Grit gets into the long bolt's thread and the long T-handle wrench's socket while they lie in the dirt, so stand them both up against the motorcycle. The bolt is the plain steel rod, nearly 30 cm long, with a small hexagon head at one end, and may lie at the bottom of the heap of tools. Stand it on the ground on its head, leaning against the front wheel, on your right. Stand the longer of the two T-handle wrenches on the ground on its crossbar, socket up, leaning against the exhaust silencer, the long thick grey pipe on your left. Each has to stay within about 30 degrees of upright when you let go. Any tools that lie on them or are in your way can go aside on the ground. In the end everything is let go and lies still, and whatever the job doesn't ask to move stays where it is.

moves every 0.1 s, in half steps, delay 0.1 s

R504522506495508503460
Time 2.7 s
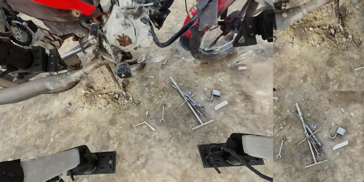C557 R579565325498589545600500505094 L417565318498587549600501504094

R507546511490514505460
R511570516485522508461
R514580521484528510481
R517582526486532510490
R518580529487534508500
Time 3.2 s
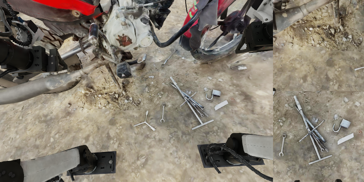C557 R579576326497593537600505497036 L417565318498587549600501504094

R520580528487536508500
R522580528487536506500
R523584525487538506500
R526584523485538506500
R526584523486538504500
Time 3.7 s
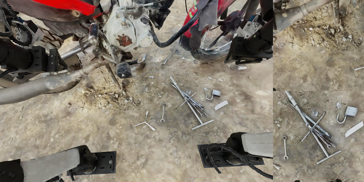C557 R580593330495596527597511478036 L417565318498587549600501504094

R524584523486536504500
R521586520486536504500
R521586520486536504500
R517586520484538503500
R512586521485538501500
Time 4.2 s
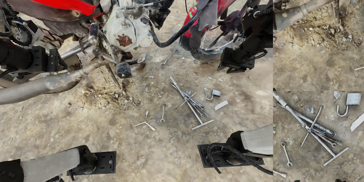C557 R582610334494598518590513459036 L417565318498587549600501504094

R504588518485536501500
R498588518483536501500
R490586518484534499500
R483586520484532499500
R480584517484532497500
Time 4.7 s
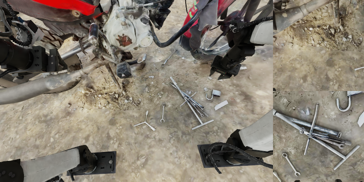C557 R581627339493599510580512441036 L417565318498587549600501504094

R480584515484532497500
R479586514485532493500
R479586514486532491500
R478586510487528489500
R477584505487526487500
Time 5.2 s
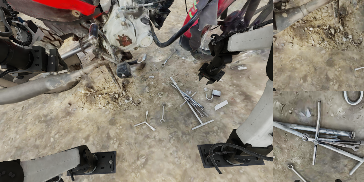C557 R574643343493600503570507429036 L417565318498587549600501504094

R489556503492520487500
R494554498494516487500
R501552496496512488500
R503560491494510487500
R504552482491508489500
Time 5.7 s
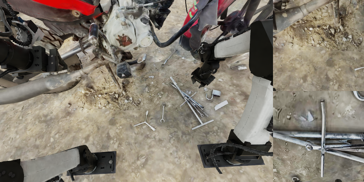C557 R570654346496600502563504423036 L417565318498587549600501504094

R506544481491506489500
R510538482493504489500
R511538480493504489500
R511540474490502491500
R510532476489502490500
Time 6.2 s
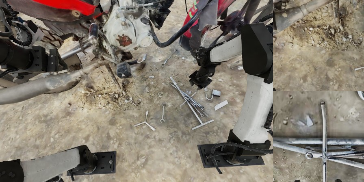C557 R570660346497600503562504421036 L417565318498587549600501504094

R509524478490502491500
R509518478490502492500
R506506483491500495500
R503496484492500497500
R503496484491500497500
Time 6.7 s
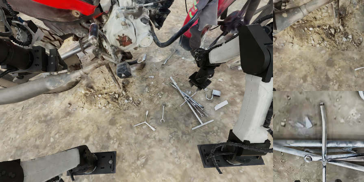C557 R570662346498600503561503421036 L417565318498587549600501504094

R503496484491500497500
R503498484491500497500
R503498484491500497500
R503496484491500497500
R503498484491500497500
R503496484491500497500
R503496484491500497500
R503496484491500497500
R503498484491500497500
R503498484491500497500
R504496487492500497500
R504496487492500497500
R504496487492500497500
R504498487492500497500
R504498487492500497500
R504498487492500497500
R504496487492500497500
R504496487492500497500
R503498491494500498500
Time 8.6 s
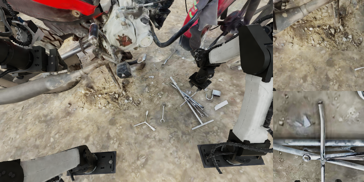C557 R570662345498600501561502421036 L417565318498587549600501504094

R503496492
R504496493
R504496493
R504496493
R503496492
R502496494
R502496494
R504496495
R503496497
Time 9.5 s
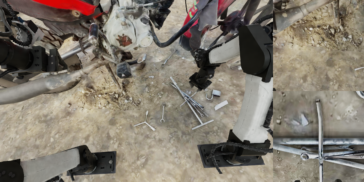C557 R570662344498600500561501421036 L417565318498587549600501504094

R503496497
R503496497
R503498497
R503498497
R503498499
R503496499
R503496499
R503498499
R504526499497498495500
R505556497498498493500
R506580502500498494500
R506590506504496493500
R504570512508496494500
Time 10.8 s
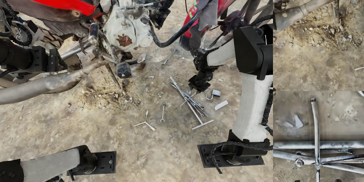C557 R570669343498600497561499421036 L417565318498587549600501504094

R504556512508496494500
R504550508506498494500
R504552499504498495500
R503542497502498494500
R503536497502498494500
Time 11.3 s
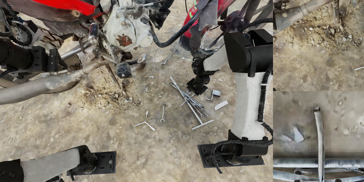C557 R570677345499600500561501421036 L417565318498587549600501504094

R503532497
R502530494
R503532492
R502532494
R502528494499498496464
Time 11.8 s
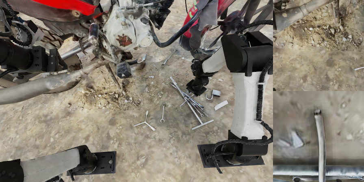C557 R570680345499600501562501421036 L417565318498587549600501504094

R502524494499498496464
R503518497501498496486
R503516499
R503516497
R504516495
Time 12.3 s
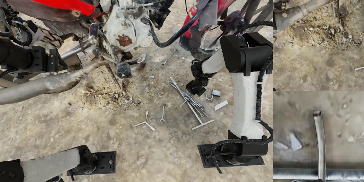C557 R570682345500600501562501421000 L417565318498587549600501504094

R501512492496500499500
R500508487493500502500
R500508487493500502500
R499508489493500502500
R497508491
R497508491
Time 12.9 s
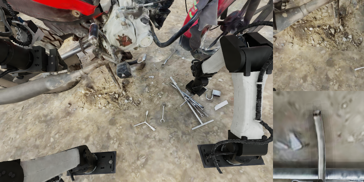C557 R570682345500600501562501421000 L417565318498587549600501504094

R497510489
R497510489
R497510489
R496510488
R497510491
R497508491
R497508491
R497510491
R497510491
R497510491
R497510491
R496510492497500501534
R497510491497500501534
R498508493497500501522
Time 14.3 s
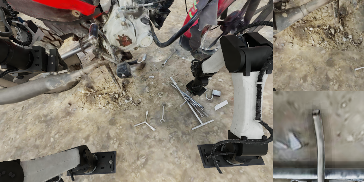C557 R570682345500600500562500421022 L417565318498587549600501504094

R498508493
R498508493
R498508493
R508514501497500503500
R515520507
R519522513498498506500
R516514509
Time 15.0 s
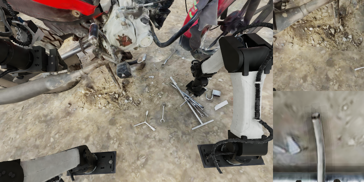C557 R571684345499600499561500421034 L417565318498587549600501504094

R511512506501496503500
R503514503503496503500
R501516504506496502500
R502520507506498502500
R501522509506498502500
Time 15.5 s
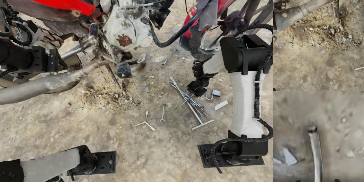C557 R573686346498600499562500421034 L417565318498587549600501504094

R501518504
R502512507506498502466
R503504511508498503466
R501504511506498502487
R501504511506498502492
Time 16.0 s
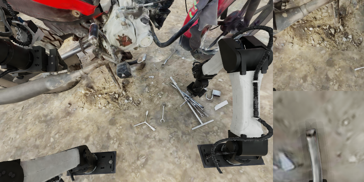C557 R573688346498600499562500421008 L417565318498587549600501504094

R501504511506498502492
R501504511506498502492
R502502507502500501492
R503500503500500500492
R503500503
R503500503
R503500503
R503500503
R503500503
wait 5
R506470494499500496492
R513442487498498493492
R513414485498498493492
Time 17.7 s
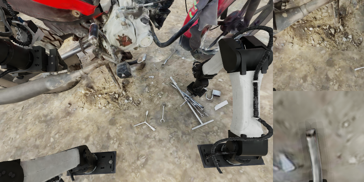C557 R573688346498600499562500422008 L417565318498587549600501504094

R513386485498498493492
R521382488503494491492
R528392484510490489492
R543430447504486487492
R553458421499482483492
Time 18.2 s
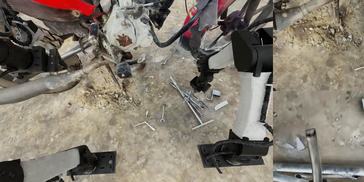C557 R576673346499600503564503424008 L417565318498587549600501504094

R559472416500478481492
R560474427506474481492
R561468442511472480492
R563468449514472482492
R564470452513472479492
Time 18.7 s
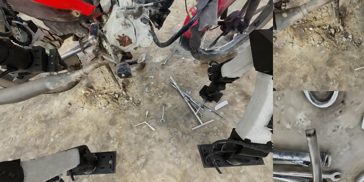C557 R585673327503600499573497431008 L417565318498587549600501504094

R564472445513472479492
R563474443511470478492
R563474443511470478492
R557476449514468484492
R549478453514468488492
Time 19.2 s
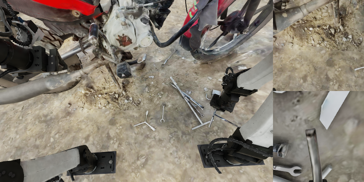C557 R595672312507600502581496442008 L417565318498587549600501504094

R546484450512468489492
R541488446510468489492
R543490445510466489492
R547490446511466485492
R545510473513470485492
